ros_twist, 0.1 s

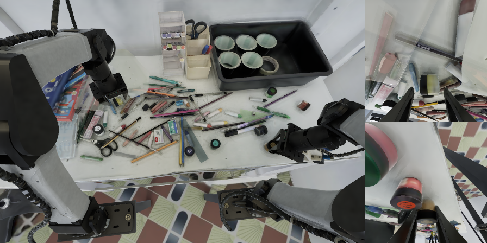R 160 -333 26, 12 23 -97, -87 49 1, 33. L 378 189 35, -3 0 -100, 40 -91 -2, 55. Camera 47 -2 564, 39 -7 -92, -10 -99 3

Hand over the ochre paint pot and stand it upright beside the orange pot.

right_twist: {linear: {x: 0.000, y: 0.001, z: -0.008}, angular: {x: 0.00, y: 0.00, z: 0.00}}
right_gripper: {position: 0.026}
left_twist: {linear: {x: -0.002, y: 0.002, z: -0.009}, angular: {x: 0.01, y: 0.02, z: 0.00}}
left_gripper: {position: 0.056}
